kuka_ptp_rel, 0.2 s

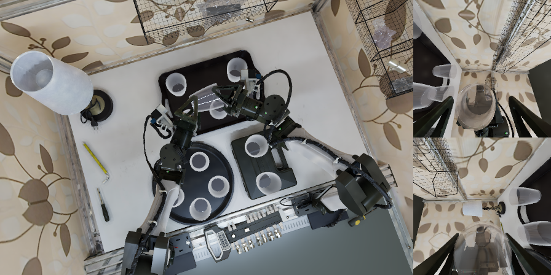R joints 24 104 60 40 -25 87, 457 -31 236, 66 75 -7, -5 -5 -100, 75. L joints -27 102 51 52 12 -93, 444 43 240, 78 -63 1, 2 4 100, 94. Camera 254 64 974, 11 -3 -99, -29 -96 0

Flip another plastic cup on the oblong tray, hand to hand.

R: PTP_REL {A1 -0.15, A2 0.03, A3 -0.08, A4 0.11, A5 -0.25, A6 0.05}
R: GRIP(35.1)
L: PTP_REL {A1 -0.13, A2 0.69, A3 0.90, A4 -0.24, A5 -0.14, A6 0.00}
L: GRIP(94.6)
